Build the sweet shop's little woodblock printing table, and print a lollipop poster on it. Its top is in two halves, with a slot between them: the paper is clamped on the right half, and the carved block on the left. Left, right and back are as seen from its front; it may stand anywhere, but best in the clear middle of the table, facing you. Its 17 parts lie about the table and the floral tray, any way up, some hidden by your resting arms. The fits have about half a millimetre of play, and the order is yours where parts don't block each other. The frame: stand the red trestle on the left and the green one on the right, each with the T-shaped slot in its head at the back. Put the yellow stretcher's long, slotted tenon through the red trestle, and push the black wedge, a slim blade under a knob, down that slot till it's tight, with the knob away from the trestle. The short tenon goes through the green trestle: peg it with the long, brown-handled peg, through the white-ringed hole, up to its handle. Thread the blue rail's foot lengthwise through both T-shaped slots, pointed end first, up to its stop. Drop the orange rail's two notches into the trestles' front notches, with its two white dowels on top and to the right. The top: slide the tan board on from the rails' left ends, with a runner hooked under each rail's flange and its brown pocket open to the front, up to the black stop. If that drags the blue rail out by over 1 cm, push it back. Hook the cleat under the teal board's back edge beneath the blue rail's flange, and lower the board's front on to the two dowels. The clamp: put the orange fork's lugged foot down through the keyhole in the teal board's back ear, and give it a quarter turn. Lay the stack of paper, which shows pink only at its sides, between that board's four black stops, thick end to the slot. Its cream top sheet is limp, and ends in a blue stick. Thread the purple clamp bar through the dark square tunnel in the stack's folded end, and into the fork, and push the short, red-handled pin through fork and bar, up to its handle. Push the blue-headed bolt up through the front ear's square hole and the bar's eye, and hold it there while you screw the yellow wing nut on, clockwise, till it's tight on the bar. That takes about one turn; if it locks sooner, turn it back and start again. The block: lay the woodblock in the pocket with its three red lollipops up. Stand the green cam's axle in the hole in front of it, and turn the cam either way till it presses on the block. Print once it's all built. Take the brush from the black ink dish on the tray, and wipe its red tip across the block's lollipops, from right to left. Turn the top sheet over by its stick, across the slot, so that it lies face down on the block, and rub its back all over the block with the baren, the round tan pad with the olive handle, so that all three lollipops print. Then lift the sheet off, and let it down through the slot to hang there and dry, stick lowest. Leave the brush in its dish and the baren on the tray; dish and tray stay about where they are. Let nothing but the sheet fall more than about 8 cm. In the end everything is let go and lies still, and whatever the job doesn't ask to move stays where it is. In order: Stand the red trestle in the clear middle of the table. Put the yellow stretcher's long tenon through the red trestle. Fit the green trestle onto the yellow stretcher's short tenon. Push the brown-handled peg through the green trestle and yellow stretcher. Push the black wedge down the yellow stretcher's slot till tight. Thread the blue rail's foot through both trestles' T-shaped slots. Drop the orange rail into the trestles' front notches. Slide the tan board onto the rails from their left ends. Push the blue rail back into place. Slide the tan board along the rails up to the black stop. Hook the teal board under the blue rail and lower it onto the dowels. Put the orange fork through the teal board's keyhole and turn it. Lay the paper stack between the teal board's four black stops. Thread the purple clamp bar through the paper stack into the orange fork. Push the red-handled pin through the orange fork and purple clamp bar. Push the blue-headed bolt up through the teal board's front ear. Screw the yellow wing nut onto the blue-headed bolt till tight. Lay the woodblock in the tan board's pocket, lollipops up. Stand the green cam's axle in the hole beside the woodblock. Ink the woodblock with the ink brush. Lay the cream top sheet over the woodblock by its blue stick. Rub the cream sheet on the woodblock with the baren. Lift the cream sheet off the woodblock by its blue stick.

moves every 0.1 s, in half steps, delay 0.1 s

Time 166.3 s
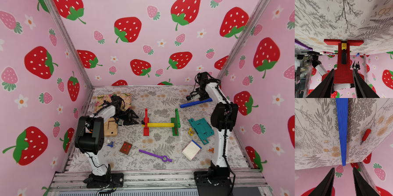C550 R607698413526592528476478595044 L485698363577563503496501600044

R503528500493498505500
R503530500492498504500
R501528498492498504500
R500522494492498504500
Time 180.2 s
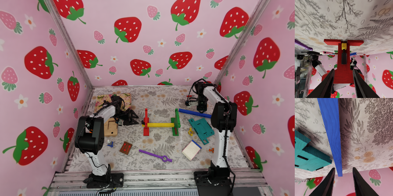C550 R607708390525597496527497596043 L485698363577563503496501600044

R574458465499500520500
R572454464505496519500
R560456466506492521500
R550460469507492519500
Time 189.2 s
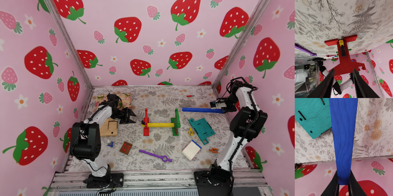C550 R633691376504600501506499600019 L480690361572568510509476597044

R463482495498488506490 L470456483547528521500
R480488499500494506490 L471458481548530524500
R488492498 L471464481545530525500
R490492499 L471468481545532525500
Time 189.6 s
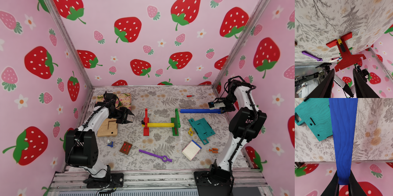C550 R630690376503600500502500600019 L477684359568572516525458587044

R489492501 L470468483546532526500
R490494499 L470468483546532526500
R493494502 L471468481546532529500
R495494503 L471470481545534530500
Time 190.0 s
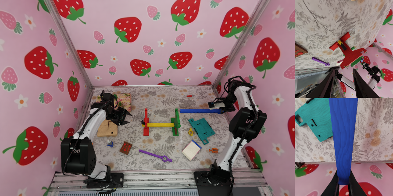C550 R629690375501600500501500600019 L473680356562576521542446573044

R497496503 L471472481545534530500
R499498504 L470474483542534530500
L470474483542534530500
L470474483542534530500
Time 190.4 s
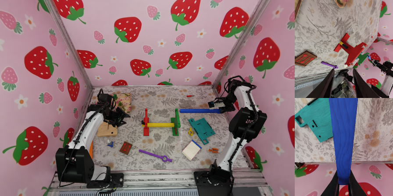C550 R628689375500600500501500600019 L470676353556579526559440554044

L472474484543534533500
L472476484543536533500
L472476484541536535500
L472478484540536536500
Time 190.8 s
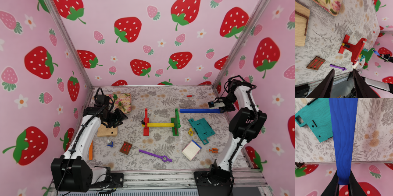C550 R628689375501600500501500600019 L466673350550581531575442532044

L470478483540536536500
L470478483538536535500
L470476483537536537500
L469476484536536538500
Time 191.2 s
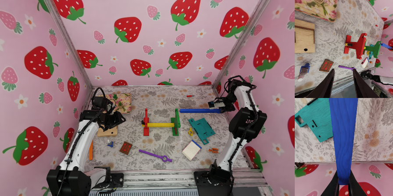C550 R628689375501600500501500600019 L463670346543583536586451510044

L470478483537536539500
L470476483537536539500
L469476481535536540500
L467476483533536541500
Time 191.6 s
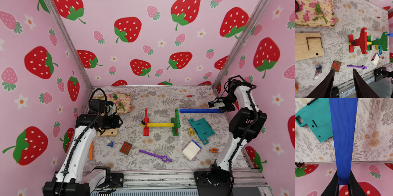C550 R628689375501600500501500600019 L459668342536583542593466488044

L467478483532534543500
L467476480532534543500
L468476479532534543500
L489484507529536543500
